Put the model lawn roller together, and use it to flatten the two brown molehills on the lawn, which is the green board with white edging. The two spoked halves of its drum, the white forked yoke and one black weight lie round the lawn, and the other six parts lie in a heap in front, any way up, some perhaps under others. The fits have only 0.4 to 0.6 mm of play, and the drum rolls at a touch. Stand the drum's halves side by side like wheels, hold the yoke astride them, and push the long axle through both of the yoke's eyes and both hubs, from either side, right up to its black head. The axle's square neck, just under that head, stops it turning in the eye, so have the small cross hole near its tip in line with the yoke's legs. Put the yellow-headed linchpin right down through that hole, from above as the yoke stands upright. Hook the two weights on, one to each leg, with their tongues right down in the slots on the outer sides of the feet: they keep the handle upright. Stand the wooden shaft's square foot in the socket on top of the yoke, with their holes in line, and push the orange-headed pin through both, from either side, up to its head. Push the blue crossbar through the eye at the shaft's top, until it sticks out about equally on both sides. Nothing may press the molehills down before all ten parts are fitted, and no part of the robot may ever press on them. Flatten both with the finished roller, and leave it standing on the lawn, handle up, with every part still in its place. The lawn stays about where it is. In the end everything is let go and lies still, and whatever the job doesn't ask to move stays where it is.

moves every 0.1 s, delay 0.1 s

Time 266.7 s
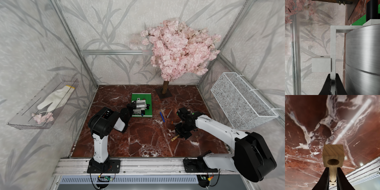C551 R559684303480597490552502415011 L482672370535507594502600492008

R479433515513480503491
R477431515518473504491
R474436519523466504491
R470440525528461505491
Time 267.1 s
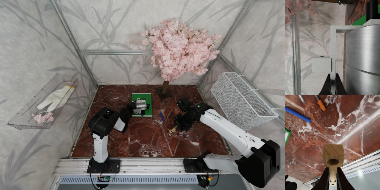C551 R549657312472596507572526435010 L482672370535507594502600492008

R460448535533456506491
R452455543536452507491
R444467552539450508491
R437473561542448510491
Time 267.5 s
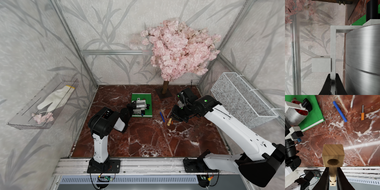C551 R539644322461590521587543476010 L482672370535507594502600492008

R431479565544447512491
R425479568547445514491
R424481568549445516491
R424481566550444518491
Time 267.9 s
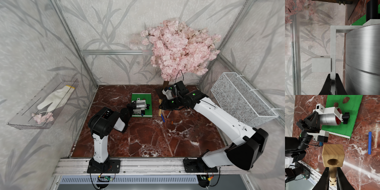C551 R518643342438575525576548543010 L482672370535507594502600492008

R429481562551444519491
R432481557551444520491
R440483546548447519491
R448486535544450518491
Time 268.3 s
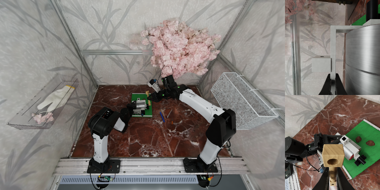C551 R502642360420558517542533585010 L482672370535507594502600492008

R458491524539456516491
R465496518534460514491
R471504510525468510491
R474511505517474508491
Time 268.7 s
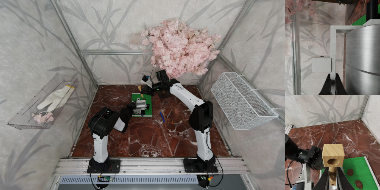C551 R490639371410543502501498600011 L482672370535507594502600492008

R482520498508483505491
R487525496502489504491
R492524495499493503491
R493522496499495503491
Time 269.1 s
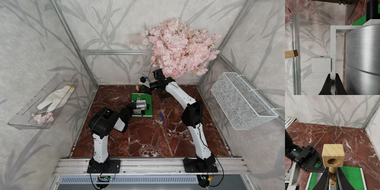C551 R488643371409542496493493600011 L482672370535507594502600492008

R493518497499496503491
R493514498499496503491
R493506498500496504491
R493505498500496504491
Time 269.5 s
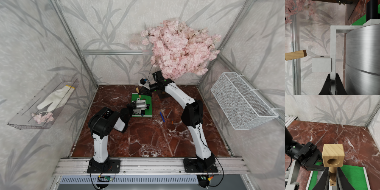C551 R488646371410543495492494600011 L482672370535507594502600492008

R493505498500497504491
R493505498500497504491
R493507498499497503491
R495505498
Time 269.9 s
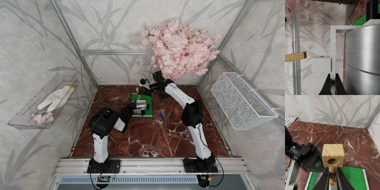C551 R487646371409540494490493599011 L482672370535507594502600492008

R496505498
R497503498
R498500499
R498499499
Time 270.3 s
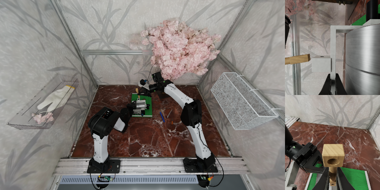C551 R486648370408539492489494599011 L482672370535507594502600492008

hold
hold
hold
hold
hold
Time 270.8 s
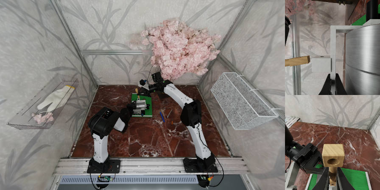C551 R486648370408539492489494599011 L482672370535507594502600492008

hold
hold
hold
hold
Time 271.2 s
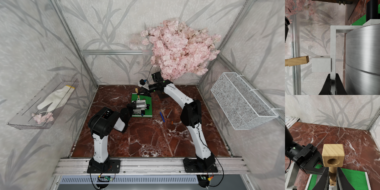C551 R486647370408539492489494599011 L482672370535507594502600492008

hold
hold
R500504500
R500508500
R500511499
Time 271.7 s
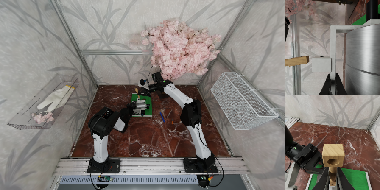C551 R486648370408539492489494599011 L482672370535507594502600492008

R499513499
R499509498
R498503498
R498503496
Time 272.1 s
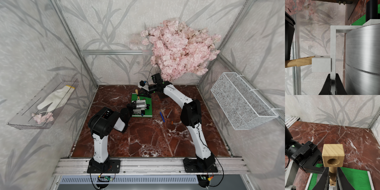C551 R485651370408538491488494599011 L482672370534507594502600492008

R498503495
R498503495501502498491
R498503494501502497491
R499503494500502497491
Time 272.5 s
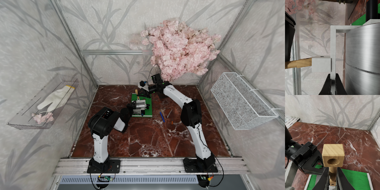C551 R485651370408537492488493599011 L482672370534507594502600492008

R499503495500502497491
R500503495499502497491
R500503495499502497491
R500503496499501497491
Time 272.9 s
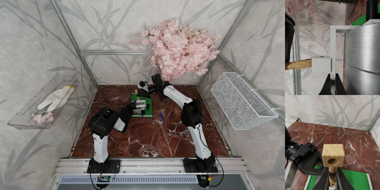C551 R485651370408538493489492599011 L482672370534507594502600492008

R501503496498501497491
R501503496
R501502497
R501502497
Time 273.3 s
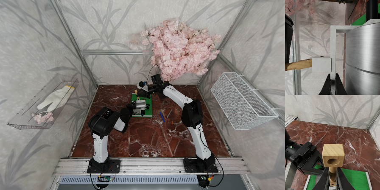C551 R485651370408540494490492599011 L482672370534507594502600492008

R501502498
R501502498
R501502499
R501502499
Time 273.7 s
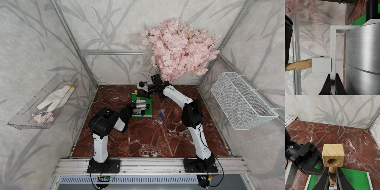C551 R485651369408540494490492599011 L482672370534507594502600492008

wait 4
R500502499
R499502499499500501491
R499502498
R499502498
R498502499
R498499500
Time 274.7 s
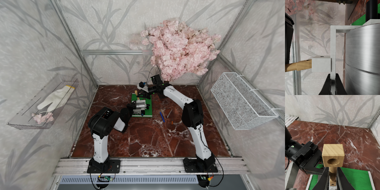C551 R485651369408540494490494599011 L482672370534507594502600492008

R498499500
R498499500
R498499500
R498499500
R498499500
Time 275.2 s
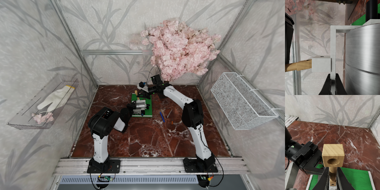C551 R485651369408540494491494599010 L482672370534507594502600492008

R498499500
R498499500
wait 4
R502500502497501503491
R505500505495502506491
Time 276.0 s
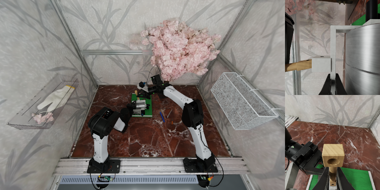C551 R485651369408538494491495599010 L482672370534507594502600492008

R506500506492502507491
R506499507491502508491
R506500508491501507491
R507501508491501507491
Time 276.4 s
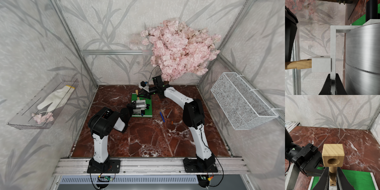C551 R486651370405532493492501600010 L482672370534507594502600492008

R506501507492501506491
R506503506493500506491
R505502506495500505491
R504501505497500503491
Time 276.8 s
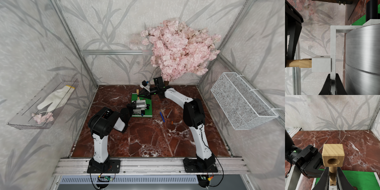C551 R486652370404527492494507600010 L482672370535507594502600492008

R504500504498499503491
R504500504
R504500504
R504500504
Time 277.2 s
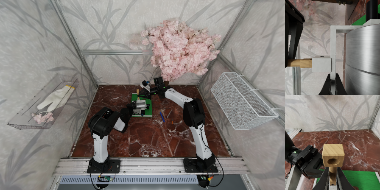C551 R487652371404527492494509599010 L482672370535507594502600492008

R503502503
R503503503
R502501503
R502500503
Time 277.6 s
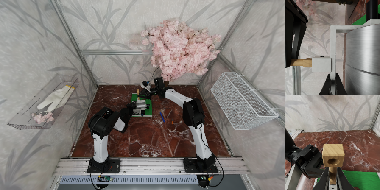C551 R487653371404525490492510599010 L482672370535507594502600492008

R502500503
R502500503
R502500503
R502500503
R502500503
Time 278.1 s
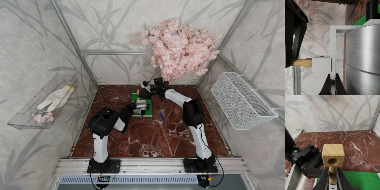C551 R487653371404525490492510599010 L482672370535507594502600492008

R502500503
R501500502
hold
R499503500
R498506499
R498508499
R499509500
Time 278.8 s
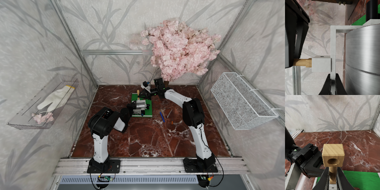C551 R487655370404524490492509599010 L482672370535507594502600492008

R499506500
R499504501
R499502501
R499502501
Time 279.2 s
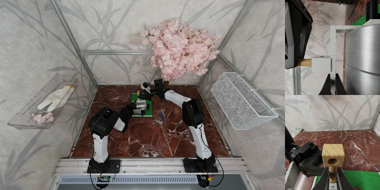C551 R487656370403524490492509599010 L482672370535507594502600492008

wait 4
R499500501
R500500501
R500500501500501499517
R500499501500501499517
R500499501500501499514
R499499502
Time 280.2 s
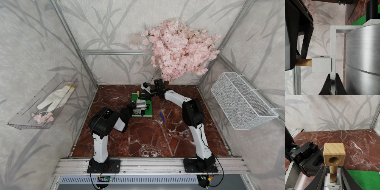C551 R487656370404524490492510599026 L482672370535507594502600492008

R499499502
R499498502
R499497501
R499497501
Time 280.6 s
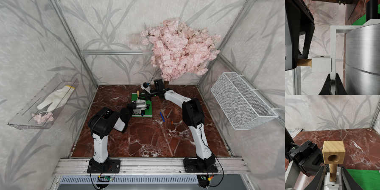C551 R487657370404525490493510599026 L482672370534507594502600492008

R510492503
R521489504502501500500
R535487502501503499500
R547484499501505498500
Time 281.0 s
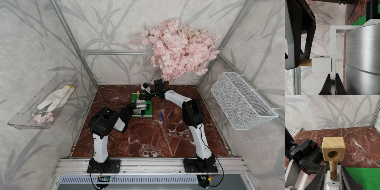C551 R490659371404527491494513599026 L482672370534507594502600492008

R552487490496516491500
R550486483494525484500
R548493476492537479500
R546499475492544476500
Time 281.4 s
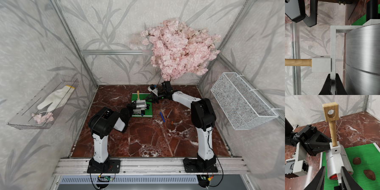C551 R506662365409542506517523596026 L482672370534507594502600492008

R553511475493552477500
R558517479496556478500
R565520481501560482500
R570518485506563484500
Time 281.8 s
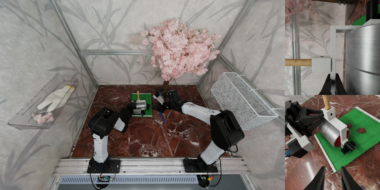C551 R525673348441569541570519569026 L482672370534507594502600492008

R571515486513565488500
R572511487519566491500
R569506489526565494500
R567501491532565497500
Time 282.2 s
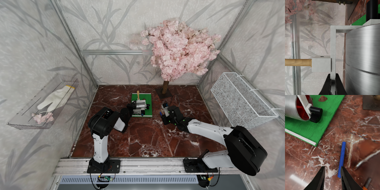C551 R542684337479572566596501529026 L482672370534507594502600492008

R560497495535557500500
R555496496536549503500
R543496501528535504500
R528494505522523505500
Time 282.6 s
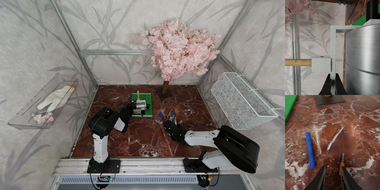C551 R558691332519553583598491483026 L482672370534507594502600492008

R514486509517514507500
R507485507512509506500
R505486505509506505500
R505489503507505503500
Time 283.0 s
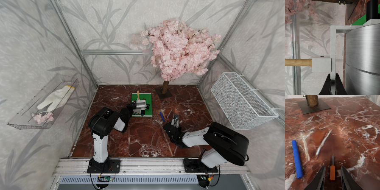C551 R559690333523547585597496476026 L482672370534507594502600492008

R505490503506504502500
R505491502505503501500
R505493501504502501500
R504495500503502501500
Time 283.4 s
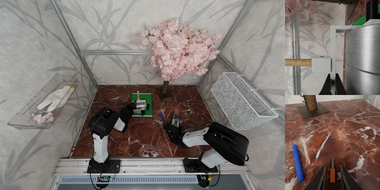C551 R560689334525544586596499473026 L482672370534507594502600492008

R502495501
R500496501
R500498501
hold
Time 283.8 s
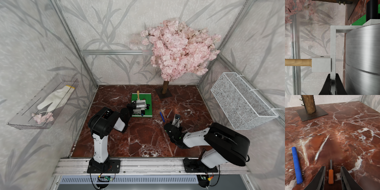C551 R560688334525543587596500472026 L482672370534507594502600492008

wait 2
R497513500499498500500
R495525500
R496531499
R497529499
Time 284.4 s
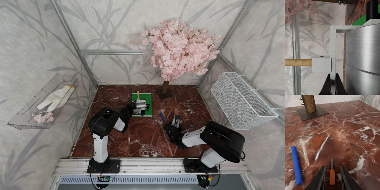C551 R561694334526544586596498472026 L482672370534507594502600492008

R495517501
R494511502502498502500
R496507500
R497506499
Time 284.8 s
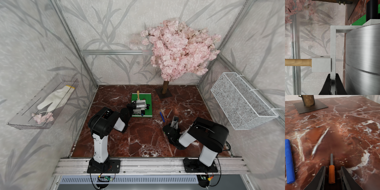C551 R560697334525542587596501472026 L482672370534507594502600492008

R498504498
R498505498498498499500
R499507497498498498500
R499507497497498498500
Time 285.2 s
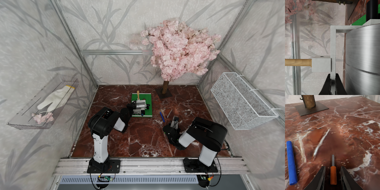C551 R559696335524542588596502472026 L482672370534507594502600492008

R499507497497498498500
R499505498498498498500
R499504498498498498500
R499503498
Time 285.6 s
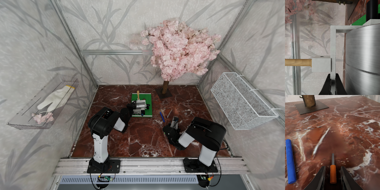C551 R560698334524543587596500473026 L482672370534507594502600492008

hold
hold
hold
hold
R499501500500500500475
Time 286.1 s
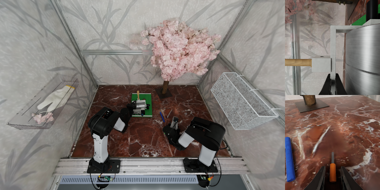C551 R559698334524543587596500474026 L482672370534507594502600492008

R500501500499500500475
R501501500499500500490
R501501500499500500492
R501501500500500500492
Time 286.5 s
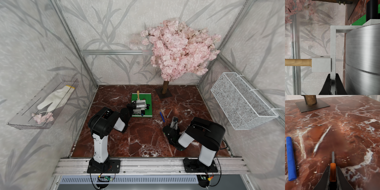C551 R559698334523543587597500474009 L482672370534507594502600492008

R501501500500500500492
R501490500
R501480500
R501471501
R502468501
R503480501
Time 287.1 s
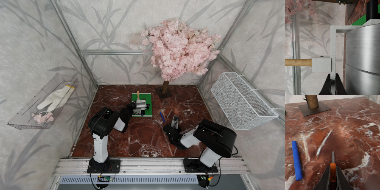C551 R559691334522543588597501475009 L482672370534507594502600492008

R502490501
R501496502
R499494503
R498492505502502501492
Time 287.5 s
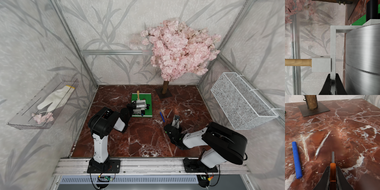C551 R560691333523545586597497476009 L482672370534507594502600492008

R498491506503502502492
R498491506503502503492
R499493503503502502492
R500495502503501501492
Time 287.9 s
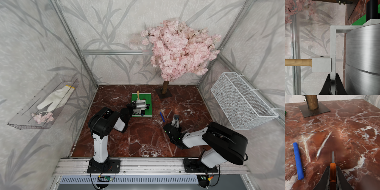C551 R559689333522545587597498476009 L482672370534507594502600492008

R501497502
R502497501
R501498500
hold
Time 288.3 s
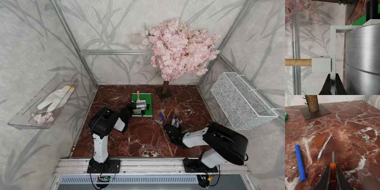C551 R559688334523543587597500475009 L482672370534507594502600492008

hold
hold
hold
R501502499
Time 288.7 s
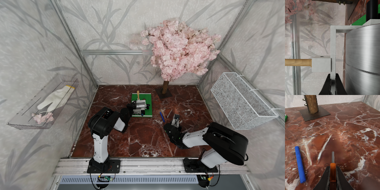C551 R559688334523543587597500474009 L482672370534507594502600492008

R501502499
R500493501
R498483502
R492467507494493496492
R485454514487487491492
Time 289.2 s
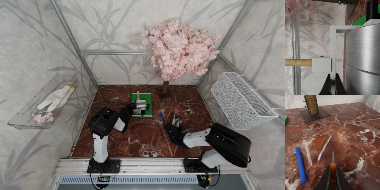C551 R558683335523542588597501475009 L482672370534507594502600492008

R477453519477473484492
R471462519467461477492
R466481516462449472492
R459493514460442472492
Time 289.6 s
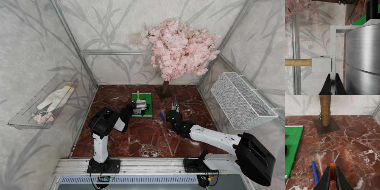C551 R551662347508553584599488498009 L482672370534507594502600492008

R451506513463435476492
R445513513466431481492
R442517512472428489492
R439513512477427497492
